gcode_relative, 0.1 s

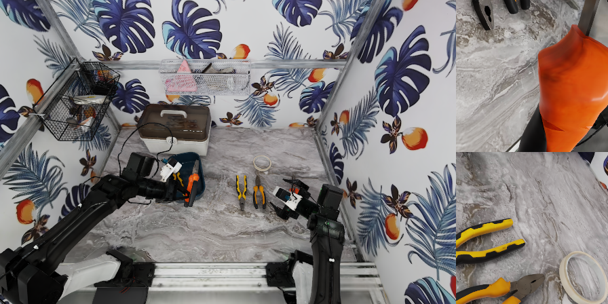R 234 -252 191, 70 58 -42, 71 -50 50, 92. L 208 76 222, 9 -82 -57, -22 -57 79, 14. Camera -119 -64 882, 62 0 -79, 0 -100 0

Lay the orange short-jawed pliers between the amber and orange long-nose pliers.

T1 G91 G1 X-1.4 Y6.2 Z4.5 A-0.8 B-3.3 C2.4 S93.1
T2 G91 G1 X-9.0 Y-2.9 Z6.7 A-2.9 B-1.3 C-2.2 S0.0
